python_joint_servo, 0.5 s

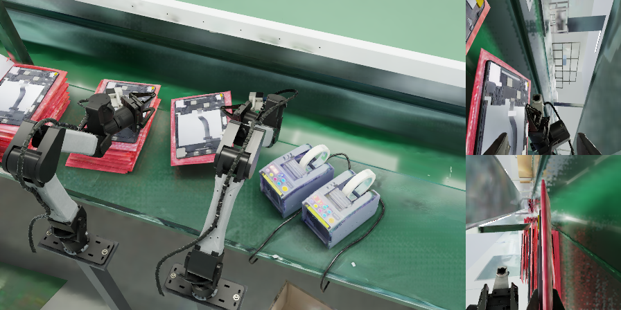R joints -2 142 94 15 -77 58, 538 -50 79, 24 96 -13, -3 -12 -99, 10. L joints 2 88 32 44 25 -81, 422 135 169, 90 -39 -19, 14 -14 98, 57. Camera -379 -421 1203, 55 21 -81, 33 -94 -1
right.servo_j([-0.042, 2.480, 1.637, 0.269, -1.337, 1.012])
right.gripper.move(0.010)
left.servo_j([0.041, 1.541, 0.562, 0.767, 0.440, -1.406])
left.gripper.move(0.057)

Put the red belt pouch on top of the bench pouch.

right.servo_j([-0.046, 2.488, 1.654, 0.315, -1.329, 1.000])
right.gripper.move(0.000)
left.servo_j([0.053, 1.535, 0.572, 0.827, 0.364, -1.398])
left.gripper.move(0.056)
